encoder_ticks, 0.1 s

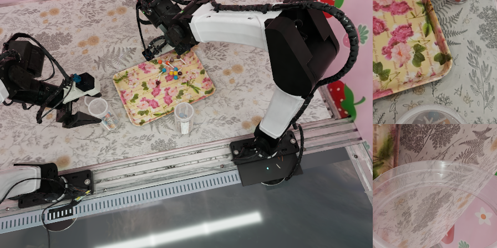R joints 39 98 68 -30 33 -82, 373 -120 130, 67 -15 -72, 71 42 57, 55. L joints -12 72 44 -56 44 78, 173 148 123, -6 -70 -71, -100 7 2, 77. Camera -146 -33 710, 35 -8 -93, -20 -98 1
2493,3158,2820,1711,2421,1109,55,1908,2863,2550,1415,2548,2934,77

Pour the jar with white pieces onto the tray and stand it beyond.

2391,3156,2857,1804,2077,1253,40,1905,2854,2538,1437,2542,2919,76
